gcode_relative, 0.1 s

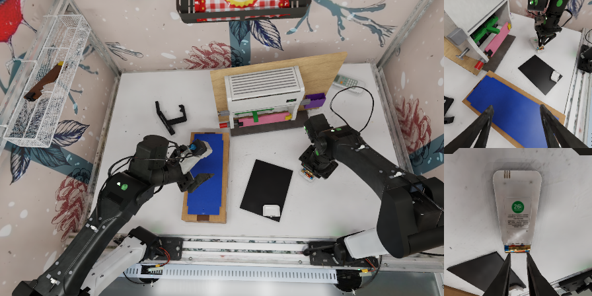R 261 -230 43, -1 -1 -100, -68 -74 1, 23. L 224 116 199, 39 -66 -64, -86 -50 0, 71. Camera 0 5 853, 39 8 -92, 3 -100 -8

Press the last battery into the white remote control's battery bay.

T1 G91 G1 X0.3 Y-0.6 Z-2.1 A0.0 B0.0 C0.0 S21.7
T2 G91 G1 X0.0 Y0.0 Z0.0 A0.0 B0.0 C0.0 S71.8
